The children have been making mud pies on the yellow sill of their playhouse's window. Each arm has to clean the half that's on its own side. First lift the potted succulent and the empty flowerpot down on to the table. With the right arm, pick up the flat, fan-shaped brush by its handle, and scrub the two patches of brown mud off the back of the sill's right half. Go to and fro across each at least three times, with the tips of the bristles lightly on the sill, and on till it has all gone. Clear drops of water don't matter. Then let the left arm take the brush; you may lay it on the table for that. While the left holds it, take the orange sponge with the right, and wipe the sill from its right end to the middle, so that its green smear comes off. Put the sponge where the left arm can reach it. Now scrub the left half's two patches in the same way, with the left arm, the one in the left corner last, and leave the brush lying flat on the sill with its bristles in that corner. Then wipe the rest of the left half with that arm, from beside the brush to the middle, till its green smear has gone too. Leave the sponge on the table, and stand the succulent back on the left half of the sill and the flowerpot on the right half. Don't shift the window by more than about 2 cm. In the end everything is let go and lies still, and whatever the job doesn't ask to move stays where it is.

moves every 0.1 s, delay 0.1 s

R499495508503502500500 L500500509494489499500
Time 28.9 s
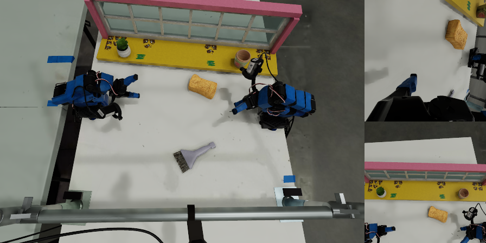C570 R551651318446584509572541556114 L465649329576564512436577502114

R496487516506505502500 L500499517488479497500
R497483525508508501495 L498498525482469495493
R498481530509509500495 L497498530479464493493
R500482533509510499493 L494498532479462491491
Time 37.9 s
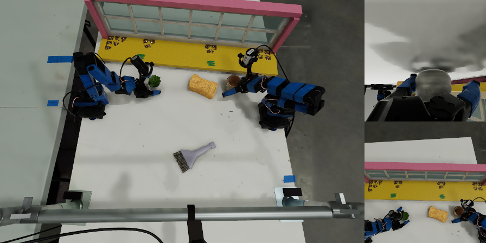C570 R555660346460578549578500563085 L480662340576561523527503404075

hold
R503493499501501500500 L497497499
R508488498501503500500 L494495496
R507476494500504504500 L488491495500501501500
R505469490499504506500 L484488493
R491463490492508511500 L485484492500502499500
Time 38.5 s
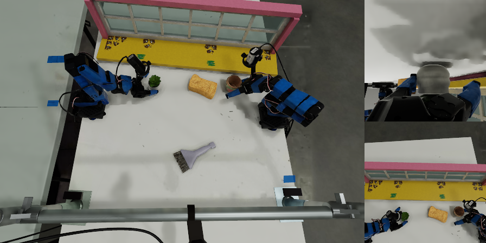C570 R558655342463580547579501561085 L477659339576561523526503404075

R480464488482512514500 L486481492501503497500
R468472482471515512491 L497474491502504492500
R459477479467519512491 L506468489503506488500
R455484471465521507488 L515468486503509485490
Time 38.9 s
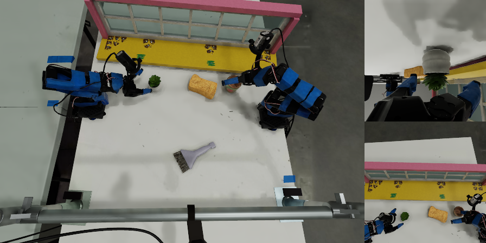C570 R545638337454583530588539528078 L474649335581555519521503402075

R456490465465522502493 L520470485503509483490
R460497457468523497490 L522472482502510482487
R463502451470525494493 L522475479501511482492
R468508446474526491490 L522479476501512481488
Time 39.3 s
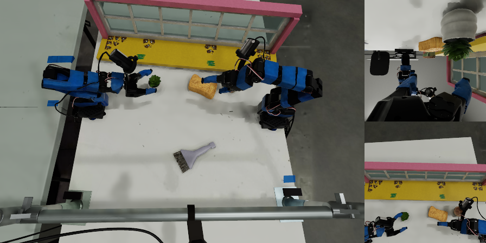C570 R530635325458590507588543478068 L481639329593535510509503400062

R474513445478526489493 L522483474500512481492
R482519444483524488491 L518491476499510485490
R488521444486523488494 L515496479499508487494
R494524445489523487492 L508499489499505493500
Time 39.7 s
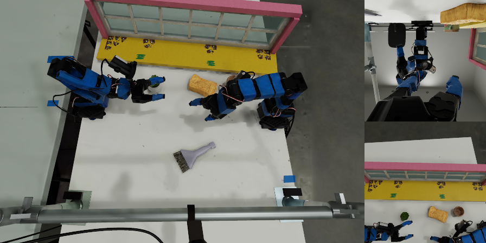C570 R520640304470595492573518434058 L489633320600509495495503400050

R498527446492522488495 L503501496
R502526455495519489494
R503522463497515491500
R502513481499508495500 L501498499
